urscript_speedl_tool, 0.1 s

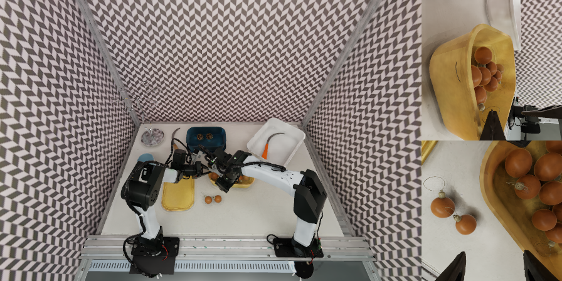R 65 776 355, -13 99 9, 64 2 77, 58. L -6 806 447, 94 31 15, 34 -92 -17, 0. Camera 882, 0 78 63, 100 0 0

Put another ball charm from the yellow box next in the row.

speedl(in_tool([0.051, 0.118, 0.010, -0.06, 0.10, 0.71]), a=5) # right
rq_move(97) # right
speedl(in_tool([0.000, 0.000, 0.000, 0.00, 0.00, 0.00]), a=5) # left
rq_move(255) # left
